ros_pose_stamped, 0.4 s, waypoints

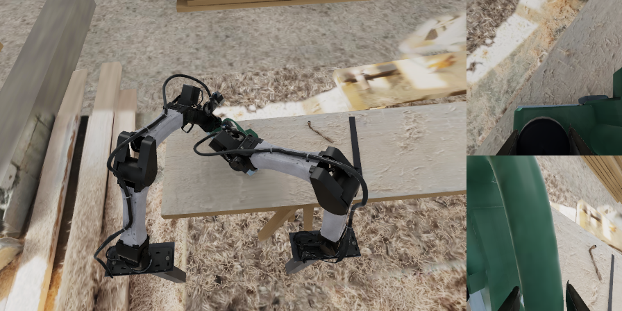R 349 -81 144, 73 -28 -62, 22 -76 61, 38. L 499 36 88, 34 -58 -74, -82 -57 7, 42. Camera -152 -4 932, 50 -2 -87, -7 -100 -2
right_pose: {position: {x: 0.3488, y: -0.0813, z: 0.1436}, orientation: {x: 0.869, y: 0.232, z: 0.355, w: 0.253}}
right_gripper: {position: 0.0384}
left_pose: {position: {x: 0.4985, y: 0.0357, z: 0.0884}, orientation: {x: 0.832, y: -0.419, z: 0.305, w: 0.197}}
left_gripper: {position: 0.0420}

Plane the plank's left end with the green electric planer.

right_pose: {position: {x: 0.3563, y: -0.0849, z: 0.1752}, orientation: {x: 0.857, y: 0.212, z: 0.389, w: 0.262}}
right_gripper: {position: 0.0000}
left_pose: {position: {x: 0.5019, y: 0.0319, z: 0.1179}, orientation: {x: 0.815, y: -0.427, z: 0.335, w: 0.201}}
left_gripper: {position: 0.0000}
